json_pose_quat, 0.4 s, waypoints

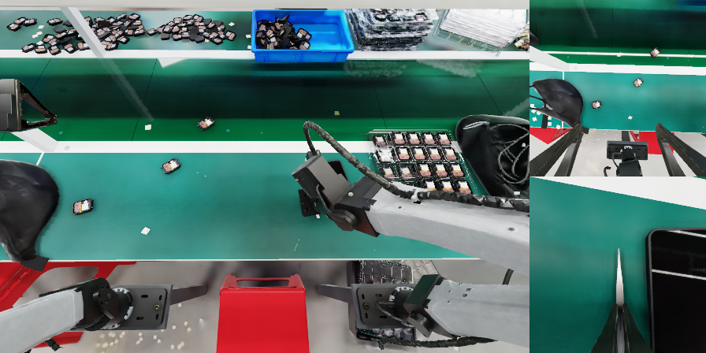R 255 -135 17, 44 3 -90, 17 -99 5, 8. L 268 362 309, 43 3 -90, 4 -100 -1, 93. Camera 57 -2 562, 42 -1 -91, 0 -100 1
{"right": {"position": [0.255, -0.135, 0.017], "rotation": [0.004, 0.970, 0.086, 0.226], "gripper": 0.008}, "left": {"position": [0.268, 0.362, 0.309], "rotation": [0.010, -0.975, -0.017, -0.220], "gripper": 0.093}}

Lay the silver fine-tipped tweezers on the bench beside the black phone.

{"right": {"position": [0.269, -0.121, 0.020], "rotation": [-0.024, 0.961, 0.086, 0.263], "gripper": 0.000}}
